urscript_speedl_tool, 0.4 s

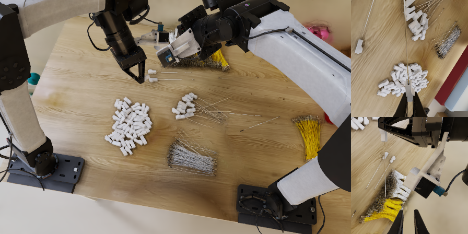R 18 493 427, -47 76 46, -49 -65 58, 17. L -95 583 373, 30 87 -39, 41 -49 -77, 9. Camera 704, 0 91 41, 100 0 0

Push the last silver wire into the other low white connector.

speedl(in_tool([0.001, -0.002, 0.001, 0.00, 0.01, 0.00]), a=5) # right
rq_move(209) # right
speedl(in_tool([0.039, -0.046, 0.035, 0.48, -0.15, 0.49]), a=5) # left
rq_move(255) # left
